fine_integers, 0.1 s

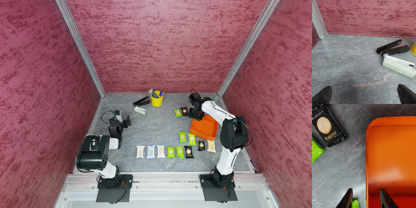R 397 -224 99, 21 -10 -97, -42 -91 0, 37. L 397 314 115, 96 5 -28, 7 -100 5, 92. Camera -131 74 893, 64 -1 -77, -1 -100 1
39691,-22380,9893,29953,-6560,3555,3663,39693,31443,11482,25087,1329,18831,9174

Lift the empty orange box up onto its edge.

39812,-22575,9011,29938,-6542,3563,3610,39692,31455,11482,25093,1348,18834,9200
